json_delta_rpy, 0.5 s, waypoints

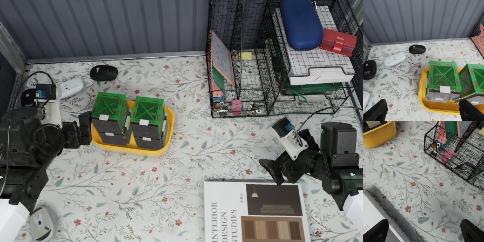R 300 -236 137, 59 42 -69, 62 -78 5, 89. L 373 268 244, 86 -10 -50, -11 -99 1, 89. Camera -5 11 864, 49 -1 -87, -5 -100 -1

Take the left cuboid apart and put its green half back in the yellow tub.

{"right": {"position": {"x": -50.7, "y": 39.5, "z": 26.7}, "rotation": {"roll": -6.3, "pitch": 9.2, "yaw": 19.4}}, "left": {"position": {"x": 15.4, "y": -43.4, "z": -25.9}, "rotation": {"roll": 1.4, "pitch": 12.0, "yaw": -7.2}}}
